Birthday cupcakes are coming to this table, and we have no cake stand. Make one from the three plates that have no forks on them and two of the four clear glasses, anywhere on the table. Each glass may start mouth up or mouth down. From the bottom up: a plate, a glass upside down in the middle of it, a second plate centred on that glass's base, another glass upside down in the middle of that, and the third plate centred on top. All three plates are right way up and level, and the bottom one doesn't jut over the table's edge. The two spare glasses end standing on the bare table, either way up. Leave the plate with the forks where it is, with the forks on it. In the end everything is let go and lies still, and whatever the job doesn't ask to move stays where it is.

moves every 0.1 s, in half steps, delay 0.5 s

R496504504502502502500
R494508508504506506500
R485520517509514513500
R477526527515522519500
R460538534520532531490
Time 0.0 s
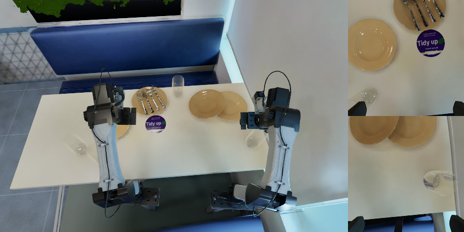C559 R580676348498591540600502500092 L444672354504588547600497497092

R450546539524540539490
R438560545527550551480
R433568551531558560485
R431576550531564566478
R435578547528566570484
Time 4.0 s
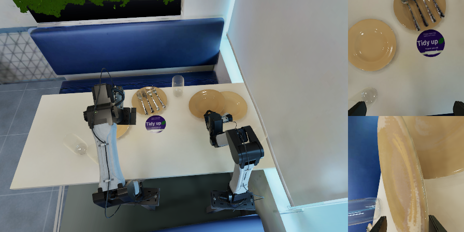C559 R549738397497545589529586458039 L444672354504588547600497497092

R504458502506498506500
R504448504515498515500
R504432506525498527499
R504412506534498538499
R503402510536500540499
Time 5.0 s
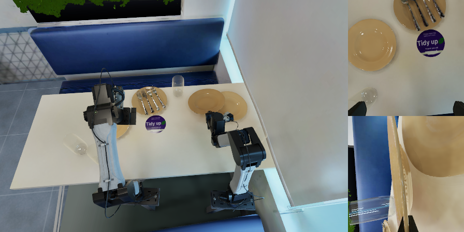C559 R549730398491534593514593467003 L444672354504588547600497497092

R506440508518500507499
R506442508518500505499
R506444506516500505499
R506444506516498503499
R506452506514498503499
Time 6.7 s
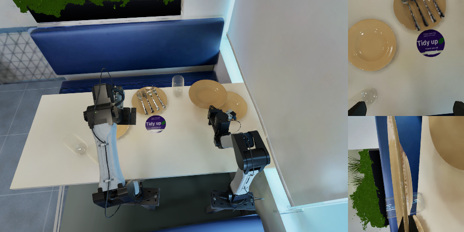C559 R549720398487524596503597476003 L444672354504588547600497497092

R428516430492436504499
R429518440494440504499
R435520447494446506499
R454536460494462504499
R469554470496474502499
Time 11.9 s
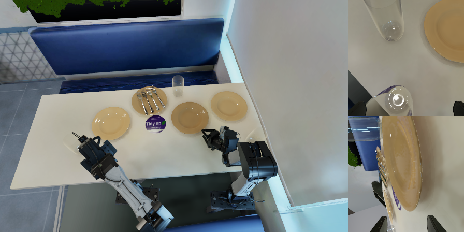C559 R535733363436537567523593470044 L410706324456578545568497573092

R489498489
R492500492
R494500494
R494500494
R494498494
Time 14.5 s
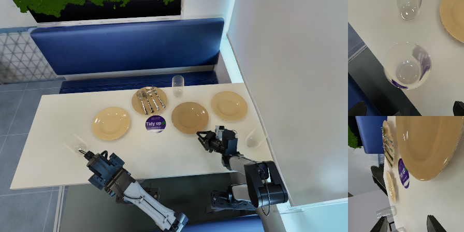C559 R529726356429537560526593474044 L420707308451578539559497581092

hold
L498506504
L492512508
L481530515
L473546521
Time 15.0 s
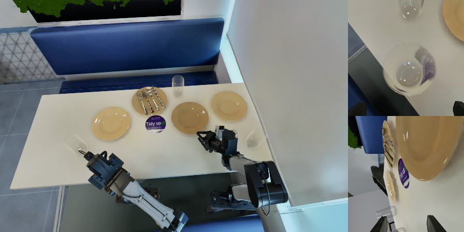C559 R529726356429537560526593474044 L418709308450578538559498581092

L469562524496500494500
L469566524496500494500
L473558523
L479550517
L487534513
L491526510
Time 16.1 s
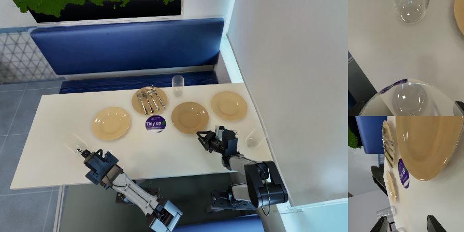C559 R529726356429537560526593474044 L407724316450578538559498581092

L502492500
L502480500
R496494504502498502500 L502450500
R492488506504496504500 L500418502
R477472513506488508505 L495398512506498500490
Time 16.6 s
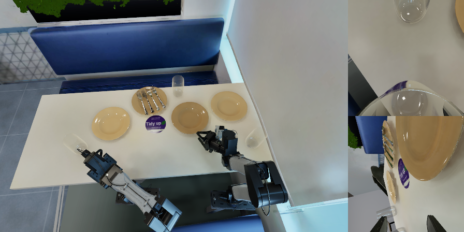C559 R529726356429537560526593474044 L407725316450578538559498581072

R465458520509482515505 L491384524512498505490
R446434529513474521522 L510406539518498493490
R434424531513466527520 L527428551523498481490
R424412532514460531532 L550448569530496464490
R418406532512454533523 L566454584536494454490
R423414526508454530512 L585450603543492440490
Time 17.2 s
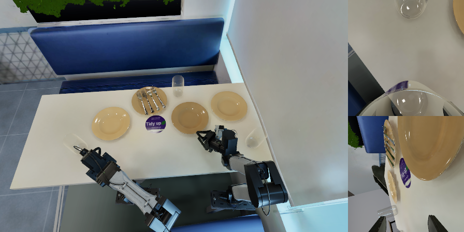C559 R527723357426533559524594477048 L409716315455582536558497581072

R427424520507456528500 L598446613548488428490
R435444515503464522500 L610444622550486417490
R439460513499470516500 L618444622551486411490
R439478513497480510500 L622438623547488406490
R437488517498486506500 L628436617543490402490
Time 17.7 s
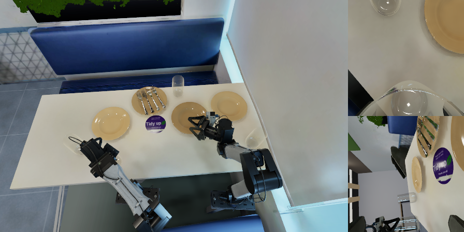C559 R515707365412513546511599493091 L418712325472586543556478580072

R451498515498492502500 L625442603535494404490
R465502516 L620454584527498403490
R485504517 L607470562515500411490
R491508516 L597474551508504418490
R497510516 L582474538504504432490
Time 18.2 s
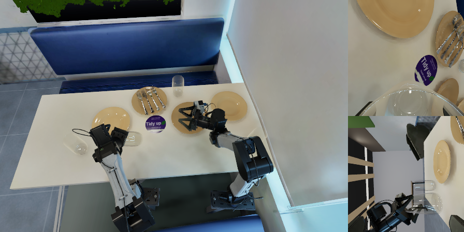C559 R500695369404499527499600498092 L439706351513572569528431567072

R497510514 L569476530501506442490
R497510514 L551480517498504456490
R497508514 L540484508498506468490
R497506510 L528486501497506478490
R500502506 L522486499499506486490
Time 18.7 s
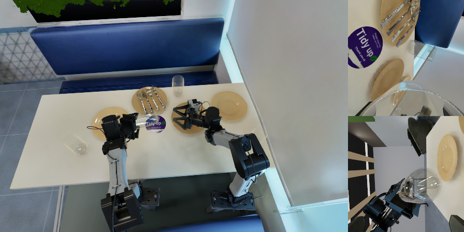C559 R496695369403499525498600499092 L455701368539544581491415551072

R500502502 L520484499501506490490
L518484499502506492490
L518484499504506494490
L518484499504508494490
L514486499502506496490
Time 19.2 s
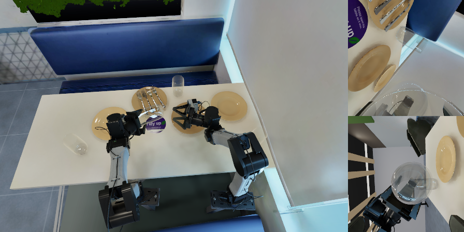C559 R496696371403499525499600498092 L460700371545538581476418552072

L508488498
L504490500
L502490500
L500490502
L500490502
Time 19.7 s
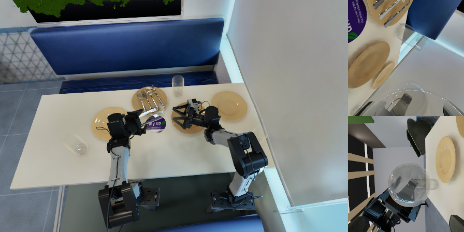C559 R496696371403499525499600498092 L462700371548536580474419552072

L498490502
L498490502
L498490502
L498490502
L498490502
L498490502
L498492502
L498496502
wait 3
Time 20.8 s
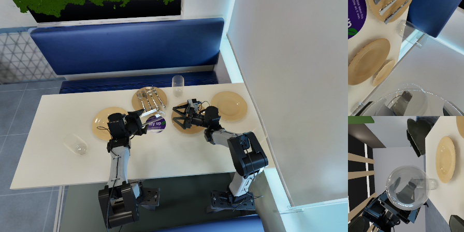C559 R496696371403499525499600498092 L462699370549536579474419553072

R488500503
R478500505
R451498513
R433490521502498502500
R431490522
R439494523500498500500
R449494521
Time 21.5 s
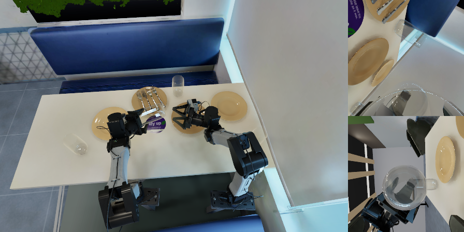C559 R495696371403500525499600497092 L462698371549535580474419552072

R451492521
R459492516
R467492514
R481494511500502500460
R489494509502502500460
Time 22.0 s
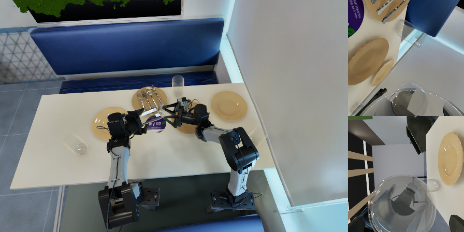C559 R483697374403499522499600497092 L462698371549535580474419552072

R496498506500500500460
R496498506500500500460
R496500506500500500460
R496500506 L502498500502502500522
R498498504 L502500500502502500521
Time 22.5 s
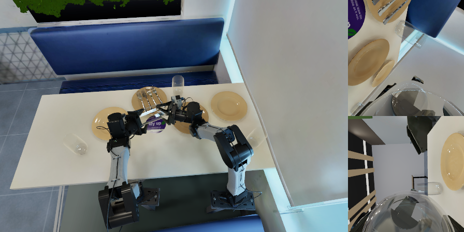C559 R476696376402499522499600498076 L462699370549536580475419552072

L502500498500502500518
R500486500 L500512496
R498486498 L498510498
R498486498 L498512498
R498486498 L494508492
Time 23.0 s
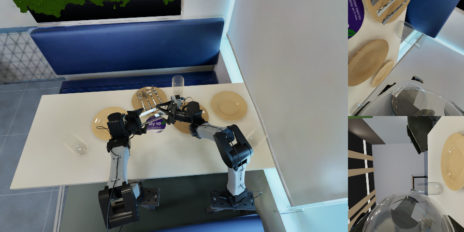C559 R476697376402500522499600497076 L462698371549535580475418551083

R500488498 L489502485
R500490498 L480492469
R500490498 L468480456
R504492500504500496490 L463470446
R508492502506502492490 L463464442508502502500
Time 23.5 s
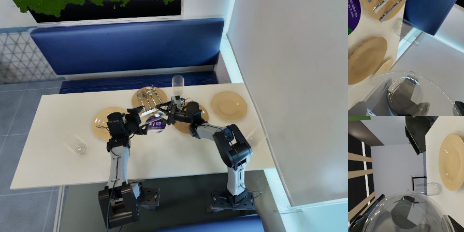C559 R475697377403500523499600496076 L463698370550535579475418552092

R520492505513502483490 L455466450510498503500
R533482512521504475490 L448472459510494503500
R549466519536504462490 L440478465508488504500
R565452529549506452490 L434480467506484504500
R580448540561504443490 L439478471508484504500
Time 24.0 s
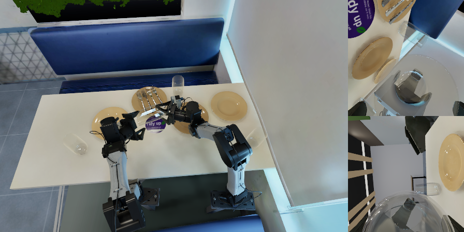C559 R475698377403502522501600496076 L457696362548538579473421554092

R586452545570502434490 L447480475508488504500
R590458547570498428490 L467484482506492504500
R592462549568498423490 L479488489506496504500
R595464553566496419490 L488494495
R599468553562496417490 L494498498
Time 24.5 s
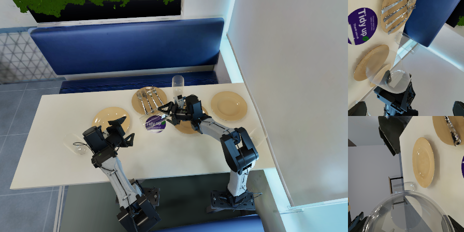C559 R483703378409533524533594498076 L442692353537537585466420549092

R599476553556496417490
R599488553550496419490
R592500547540498424490
R586512543532500430490
R572534536523502443490
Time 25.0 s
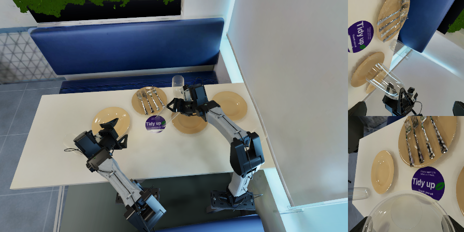C559 R498700384433565535574562525076 L438690350533535588465418546092

R562554531514502453490
R549576525506502468490
R543602514497504478490
R538600506491504485490
R536586502489504489490
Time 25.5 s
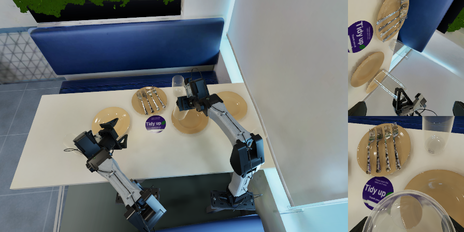C559 R512698391463577553591517539076 L438690350533535588466418545092

R530558500490504491490
R526542497492504494490
R522538497492504496490
R522538497492504496490
R522538497492506496490
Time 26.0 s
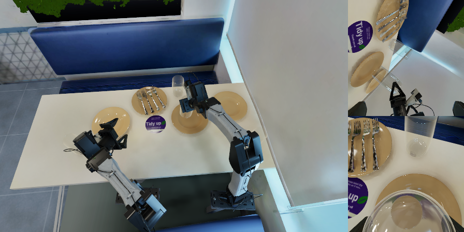C559 R515707395471577557591504540076 L438690350533535588465418545092

R522538495492504496490
R520532497492504496490
R512520499494502498490
R504510498
R500504498
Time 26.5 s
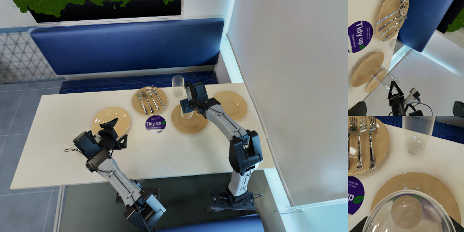C559 R516709396472577557591503540076 L438690350533535588465418545092

R500502496
hold
hold
R504510494 L498504500500496502500
R508518492 L496508502498494504500
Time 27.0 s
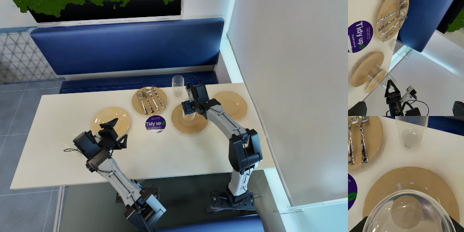C559 R519713396475579555592503539076 L438690350533535588465418545092

R515526491 L492524506496484508500
R516524493 L489540509493474514500
R512518495 L487570509487458515485
R508510494 L481592513483446515485
R504506494 L465612514481428517473
R504510492 L451626513481414521479
R504510492500500502518 L440630507483406525478
R504510492498500502518 L428624498485400527487
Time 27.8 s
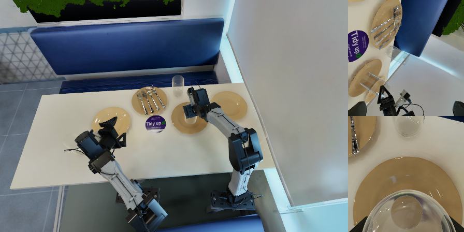C559 R522721394476581554593502538076 L437690352522534591472413540085

R502498494496500500516 L425610484484404529494
R498476502 L427606470485408527500
R494446506 L434592465491424526500
R491410516506500504500 L440582465493436522500
R498388502510500507500 L450582467491454516500
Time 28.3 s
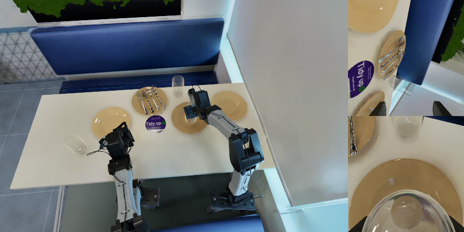C559 R522722394476579556592501538092 L438707360485536592475409532045

R505378484510500507500 L459578474493470512500
R530390469510506507500 L471566474494482508500
R548398468514512509500 L481556471490488505500
R583422452512520509500 L483536471492490504500
R608450430506528506500 L485524471492490504500
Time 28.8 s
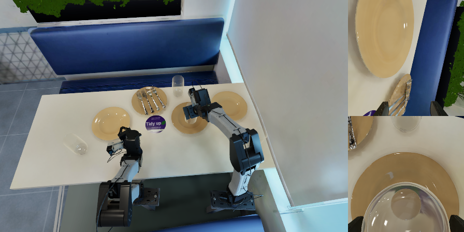C559 R523717392477583551592502538092 L429724361447536577475407527045

R628472419502534504500 L487518471494492504500
R636478419502536502500 L487516471494492504500
R630482425502536502500 L489518471494492504500
R616486430504532502500 L489516471494492504500
R589490443504526502500 L491512478496492504500
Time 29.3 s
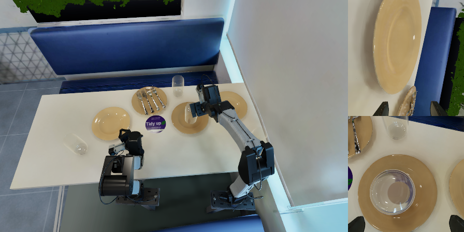C559 R536703383481580556595502530092 L428730362444536575475407526045

R571492450502520502500 L495506488498494502500
R546494466500512502500 L496502494
R529496473500508502500
R511498485
R501498488
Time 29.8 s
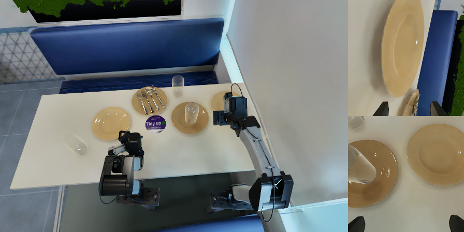C559 R563700369495579560600502506092 L426732359442537572476407528045

R496496492
R496496492
R496496492
R494496492
R496496494
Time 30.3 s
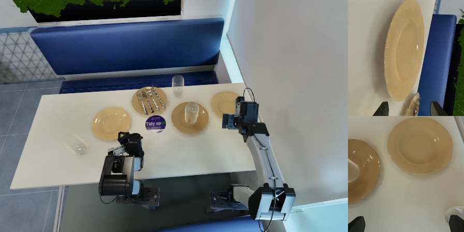C559 R570700365500580561600502498092 L426732358440536571476407527045

R496498496
hold
hold
hold
hold
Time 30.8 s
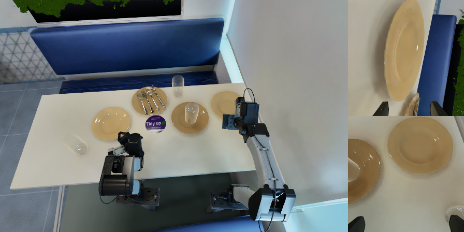C559 R570699364499579561600502498092 L426732358440536571476407527045

L498510502
L496522504
L489540511
L481552515
L473550523494504502500
L470538532494504502500
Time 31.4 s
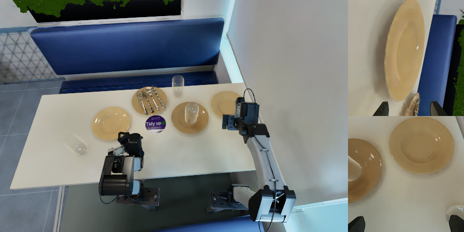C559 R570699364499579561600503499092 L426733359440536571476407527045

L474514543498506502500
L477496551504508502500
L480492547504508502500
L480492545504506502500
L482492541504506502500
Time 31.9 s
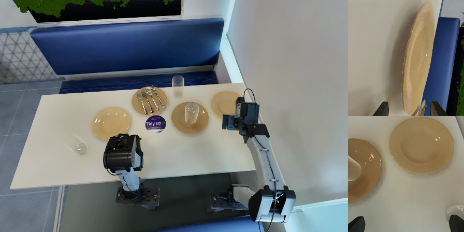C559 R570699364499579561600503499092 L421743360438538569474408529045

L482492539502506500500
L488492529502506500479
L495490524502504502479
L497482520504504502467
L495474520504504502476
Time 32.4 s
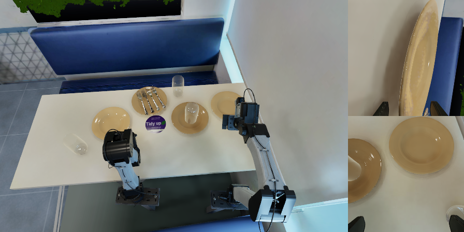C559 R570699364499579561600503499092 L417743366439538570475407528045

L495458522508504504494
L499470510
L500452508506504508500
L499430510515504513500
L499418512521504517498
